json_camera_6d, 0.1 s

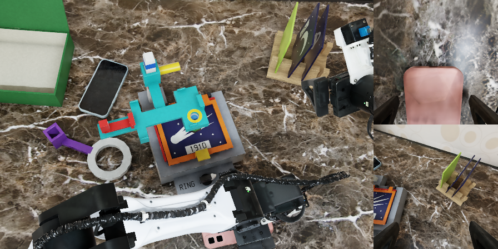R 261 -88 718, -31 -37 88, 92 -34 18, 94. L 133 199 823, 22 33 92, 22 90 -38, 93. Camera 850, 4 -40 -92
{"right": {"position": [0.261, -0.088, 0.718], "rotation": [-0.229, -0.865, -0.446, 0.924, -0.337, 0.179], "gripper": 0.094}, "left": {"position": [0.133, 0.199, 0.823], "rotation": [0.949, -0.289, -0.124, 0.224, 0.898, -0.380], "gripper": 0.093}}

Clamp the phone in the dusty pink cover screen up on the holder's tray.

{"right": {"position": [0.261, -0.088, 0.718], "rotation": [-0.229, -0.864, -0.448, 0.924, -0.338, 0.179], "gripper": 0.094}, "left": {"position": [0.125, 0.204, 0.830], "rotation": [0.955, -0.281, -0.099, 0.225, 0.898, -0.379], "gripper": 0.054}}
